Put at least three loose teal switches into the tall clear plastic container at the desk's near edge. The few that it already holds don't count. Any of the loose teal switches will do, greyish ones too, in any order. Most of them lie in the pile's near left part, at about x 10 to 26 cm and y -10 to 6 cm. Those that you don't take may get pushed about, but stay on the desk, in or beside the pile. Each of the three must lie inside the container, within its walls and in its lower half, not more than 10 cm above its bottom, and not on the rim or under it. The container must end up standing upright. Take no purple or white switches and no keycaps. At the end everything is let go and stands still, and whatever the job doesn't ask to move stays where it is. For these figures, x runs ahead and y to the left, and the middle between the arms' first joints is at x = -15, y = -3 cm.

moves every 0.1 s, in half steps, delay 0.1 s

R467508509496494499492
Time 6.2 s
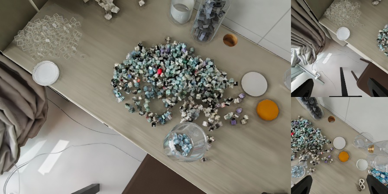C576 R589615284499587549600498505092 L412619277501589546600497504092

R436516518491488497492
R399530529487482496487
R390536535485484494491
R386540537485486492488
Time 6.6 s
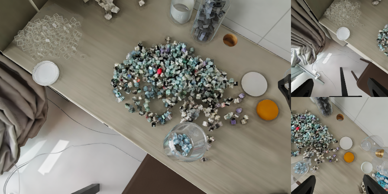C576 R576619287495590543598496518079 L412619277501589546600497504092

R387540539487486492492
R387538541489488494487
R387538541491488493491
R387542541491486495487
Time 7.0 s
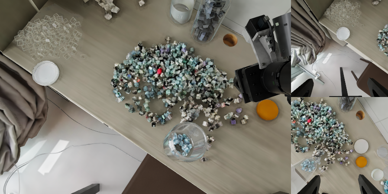C576 R555629292494595532594495532063 L412619277501589546600497504092

R387548539489484496491
R386556535489484494488
R386560533489482494492
R387566529487482494487
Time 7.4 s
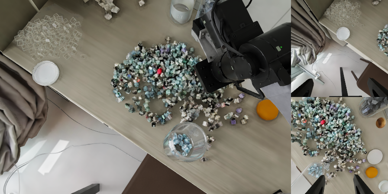C576 R536639298495597523589494545047 L412619277501589546600497504092

R391570527487480494491
R394578522485480494488
R397586516483478494492
R404596506481476493495
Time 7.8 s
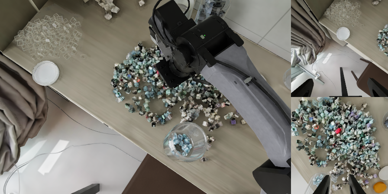C576 R517652303496599516583494555031 L412619277501589546600497504092

R409604500479474493500
R428598489479474495500
R447590482479476495500
R468564478481482497500
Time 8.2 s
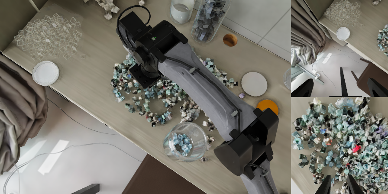C576 R503670306499600509576495565029 L412619277501589546600497504092

R475546484488486500500
R481528485490488500500
R485522484492490501500
R489520483490492500500
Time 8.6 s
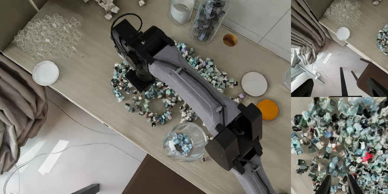C576 R500676305500600505573497569029 L412619277501589546600497504092

R494516485490494500500
R495516482490496498500
R496514484492496499500
R496510484492496499500
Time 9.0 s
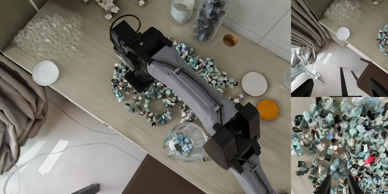C576 R500677305499600505572497570029 L412619277501589546600497504092

R496508484492496499500
R498508484492496499500
R500506486493496497500
R504502489495498497500
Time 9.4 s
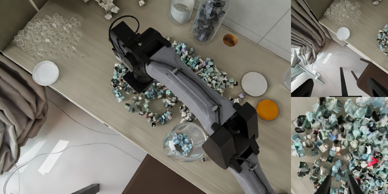C576 R498678304499600503571499571029 L412619277501589546600497504092

R505500493
R503498495
R502498498
R502498500
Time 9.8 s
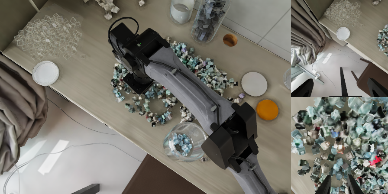C576 R499678303500600501570499571029 L412619277501589546600497504092

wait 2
R504518499500504500500
R508532499500506500500
R508536499500508502500
R501528506505508505500
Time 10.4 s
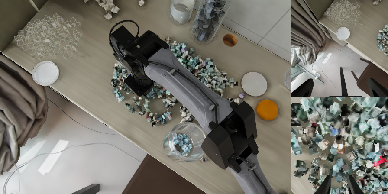C576 R500682301503600498570499571029 L412619277501589546600497504092

R492510515509508509500
R491500518510506511500
R492498517509506509500
R494500513507506507500
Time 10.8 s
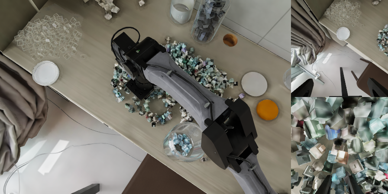C576 R501688301503600498570500571029 L412619277501589546600497504092

R496496511507506507500
R498500510507506507500
R497504509505506505500
R496498511507506507500
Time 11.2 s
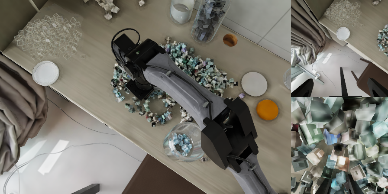C576 R500690301502600498570500571029 L412619277501589546600497504092

R498496510507506507500
R497496509505506505500
R499498508505506505500
R497496509505506505500
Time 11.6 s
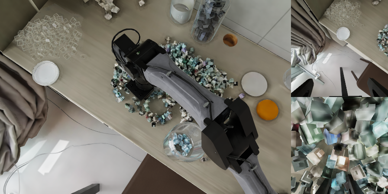C576 R500690301502600499570500571029 L412619277501589546600497504092

R498496510505506505500
R497496509505506505500
R497496507505504503500
R497498505
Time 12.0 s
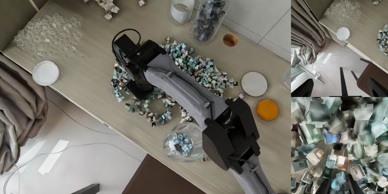C576 R500690301501600499571500570029 L412619277501589546600497504092

R497496505
R497496505
R497498505502500502495
R499496504502500502495
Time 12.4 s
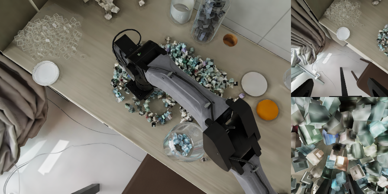C576 R500690301501600500572499569028 L412619277501589546600497504092

R500498502500500500495
R502498498500500500495
R502496498498500500495
R503498495498500498495
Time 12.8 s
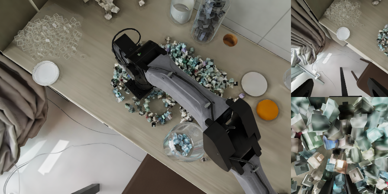C576 R499690303499600502572499569020 L412619277501589546600497504092

R503498495498500498495
R501498496498500498495
R503498495498500498495
R504498497498500498495
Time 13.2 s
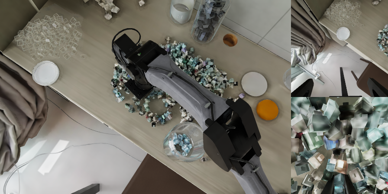C576 R499690302499600502572499569017 L412619277501589546600497504092

R504498497498500498508
R504468497500502502500
R503438495503504504500
R501394496505506505500
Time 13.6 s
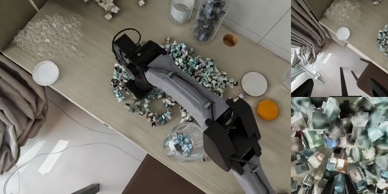C576 R499690302500600501572500569017 L412619277501589546600497504092

R500352500509510509500
R500320498515512516500
R508312489517512518500
R518320475517512520500
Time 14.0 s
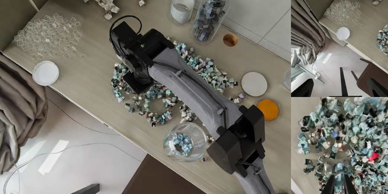C576 R498672303495600505575500566017 L412619277501589546600497504092

R522330470519512521500
R528340459520514523500
R529344453520514523500
R537364438513514520500
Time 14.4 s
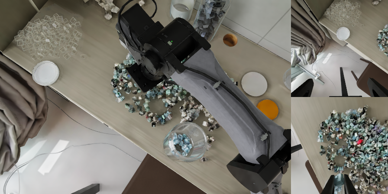C576 R502645299484597516579503561017 L412619277501589546600497504092

R543386423508512515500
R552428403499510508500
R560456388495510505500
R567492381490512500500
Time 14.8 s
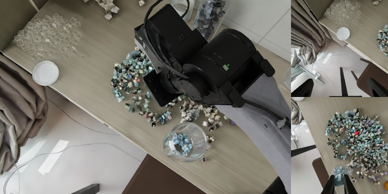C576 R510628286478595521582506557017 L412619277501589546600497504092

R567510381489512496500
R555524399489512494500
R546532418489512492500
R532528447490512489500
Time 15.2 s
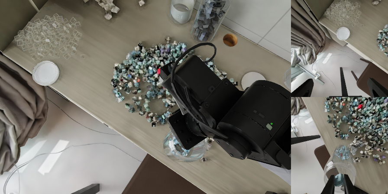C576 R521630266483598514585508553017 L412619277501589546600497504092

R525524464490510487500
R515514478495506491500
R514512484497504492500
R511508490499502494500
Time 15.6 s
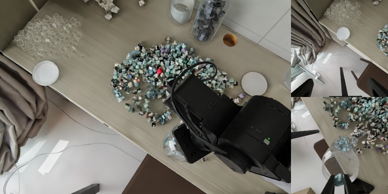C576 R524633260488599508587506549017 L412619277501589546600497504092

R509502495
R508500497
R506500497
R506500499
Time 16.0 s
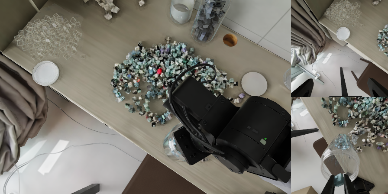C576 R525634259489599507587506548017 L412619277501589546600497504092

R506500499
R506500499
hold
hold
hold
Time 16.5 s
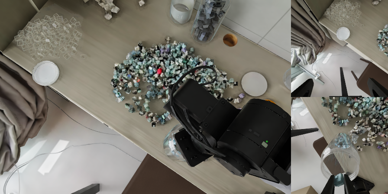C576 R525634259489599507587506548017 L412619277501589546600497504092

hold
hold
hold
hold
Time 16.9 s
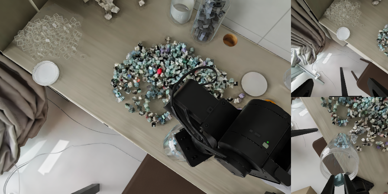C576 R525634259490599508587505548017 L412619277501589546600497504092

hold
R499520494495500495500
R498538488490500487500
R499538490490500487500
R495538497492500489500
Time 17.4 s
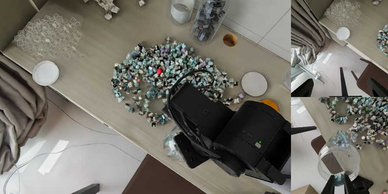C576 R526636257493600505587503549017 L412619277501589546600497504092

R494542503492502489500
R493546505490502489500
R489544510492502489500
R487536510493500493500
